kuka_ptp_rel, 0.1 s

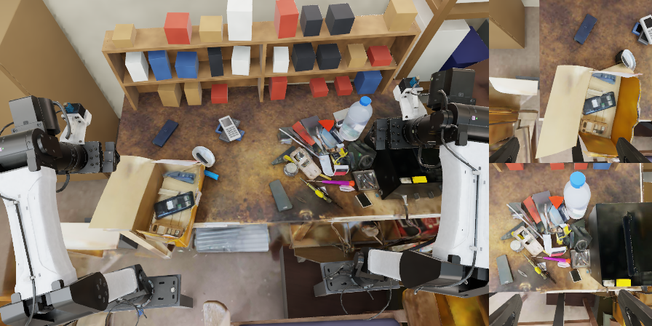R joints -13 76 97 -82 -6 -12, 277 -361 323, 50 -2 -87, -1 -100 1, 95. L joints 13 77 96 -84 7 12, 273 352 310, 44 -3 -90, -2 -100 2, 95. Camera -86 19 914, 47 -3 -88, -7 -100 -1

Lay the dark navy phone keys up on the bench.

R: PTP_REL {A1 0.48, A2 -1.50, A3 -1.81, A4 1.88, A5 0.09, A6 2.06}
L: PTP_REL {A1 -0.56, A2 1.59, A3 0.77, A4 0.91, A5 0.63, A6 1.20}
